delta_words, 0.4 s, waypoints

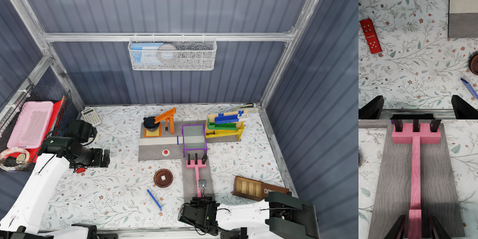R 86 884 275, -2 71 71, 100 0 3, 31. L -335 707 361, -1 96 29, 100 1 2, 88. Camera 925, -1 78 63, 100 1 0

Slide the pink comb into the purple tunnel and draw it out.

R left 2 down 3 near 1 tipaway 0 open 1 L right 0
